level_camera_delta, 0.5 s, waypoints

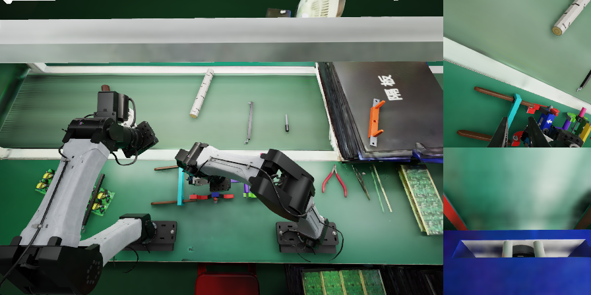R 10 738 172, 36 93 1, -3 0 100, 12. L -232 595 266, 19 93 32, 85 -32 43, 23. Camera 773, -1 92 38, 100 2 0

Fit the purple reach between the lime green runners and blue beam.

R504498498499500498514 L500500500500500500501
